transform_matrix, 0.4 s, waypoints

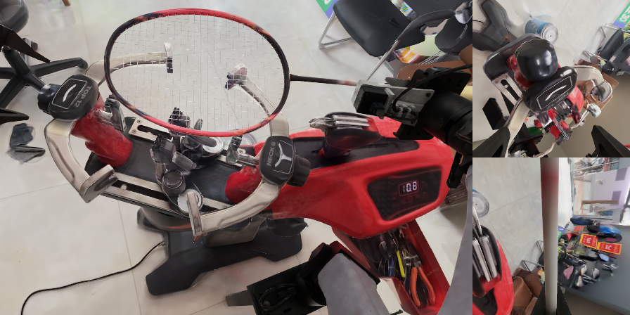R 240 -408 1177, 88 -16 -46, 43 -15 89, 7. L 401 126 1117, 18 -60 -78, 58 -57 58, 87. Camera 47 -6 1479, 39 -30 -87, -34 -92 17
right matrix: 0.214 0.433 0.875 0.240 0.975 -0.152 -0.163 -0.408 0.063 0.888 -0.455 1.177; gripper: 0.007
left matrix: 0.793 0.582 0.180 0.401 0.557 -0.571 -0.603 0.126 -0.248 0.579 -0.777 1.117; gripper: 0.087

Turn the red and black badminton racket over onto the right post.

right matrix: 0.036 0.279 0.960 0.281 0.999 -0.005 -0.036 -0.433 -0.005 0.960 -0.279 1.231; gripper: 0.000
left matrix: 0.893 0.316 0.320 0.393 0.444 -0.507 -0.739 0.112 -0.071 0.802 -0.593 1.165; gripper: 0.079
